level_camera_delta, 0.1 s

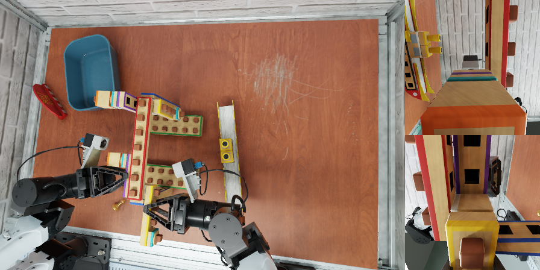R -194 488 -111, -100 1 9, 1 100 -1, 31. L -260 488 -43, 98 1 17, 1 -100 0, 31. Camera 696, -16 98 10, 99 17 0

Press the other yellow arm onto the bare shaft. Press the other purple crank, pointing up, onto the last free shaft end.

R490496493501494501469 L507500494500506498469
